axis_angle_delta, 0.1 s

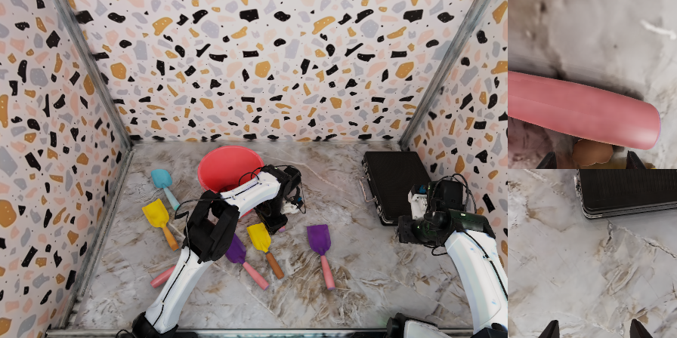R 248 -370 162, 41 -11 -91, -14 -99 6, 49. L 348 6 21, -3 5 -100, -89 -46 1, 45. Camera -132 58 876, 65 0 -76, 0 -100 0

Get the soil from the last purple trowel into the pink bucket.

right position: 0.0 0.0 0.0; rotation: 0.10 0.99 -0.07 0.1; gripper: 5.0
left position: 0.1 0.0 -1.0; rotation: 0.19 0.16 -0.97 0.9; gripper: 4.5
